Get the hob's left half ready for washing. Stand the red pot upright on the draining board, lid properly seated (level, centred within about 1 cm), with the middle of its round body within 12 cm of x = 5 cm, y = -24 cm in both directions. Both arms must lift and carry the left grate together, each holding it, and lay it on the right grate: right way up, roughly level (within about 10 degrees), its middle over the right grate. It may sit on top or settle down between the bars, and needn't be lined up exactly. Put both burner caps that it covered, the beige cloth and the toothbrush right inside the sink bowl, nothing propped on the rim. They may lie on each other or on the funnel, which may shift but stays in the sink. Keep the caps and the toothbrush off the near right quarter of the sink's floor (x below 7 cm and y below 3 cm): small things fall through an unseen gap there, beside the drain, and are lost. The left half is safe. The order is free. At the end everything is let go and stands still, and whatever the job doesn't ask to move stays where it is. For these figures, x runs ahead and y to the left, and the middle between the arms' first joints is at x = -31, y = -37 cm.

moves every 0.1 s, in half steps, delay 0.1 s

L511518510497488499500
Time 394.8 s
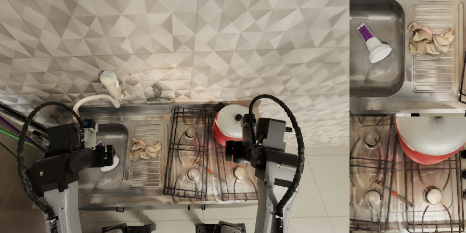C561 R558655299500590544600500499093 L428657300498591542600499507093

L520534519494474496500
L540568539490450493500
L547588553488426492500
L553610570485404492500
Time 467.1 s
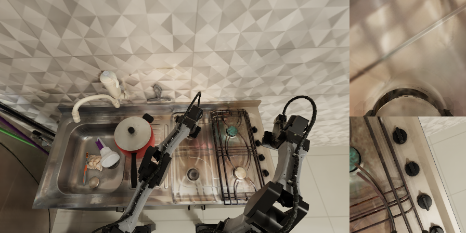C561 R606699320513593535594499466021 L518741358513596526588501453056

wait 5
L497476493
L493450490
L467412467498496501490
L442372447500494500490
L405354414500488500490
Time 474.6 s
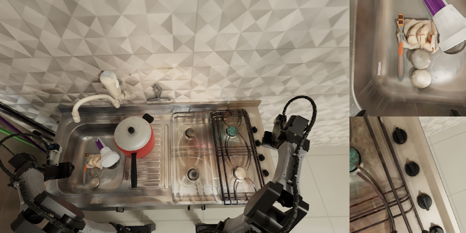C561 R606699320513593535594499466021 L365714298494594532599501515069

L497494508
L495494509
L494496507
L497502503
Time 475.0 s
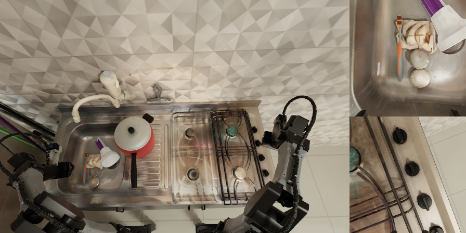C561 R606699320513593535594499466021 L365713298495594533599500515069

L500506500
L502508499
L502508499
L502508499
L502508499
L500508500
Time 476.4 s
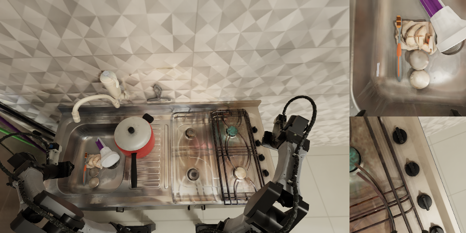C561 R606699320513593535594499466021 L365713299496594533599499515069

hold
hold
hold
hold
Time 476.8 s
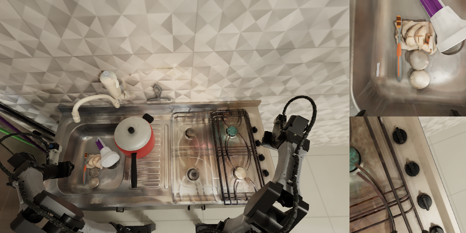C561 R606699320513593535594499466021 L365713299496594533599499515069

hold
hold
hold
hold
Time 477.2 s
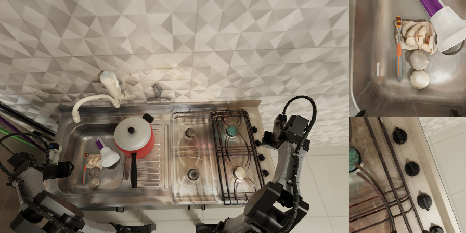C561 R606699320513593535594499466021 L365713299496594533599499515069

done
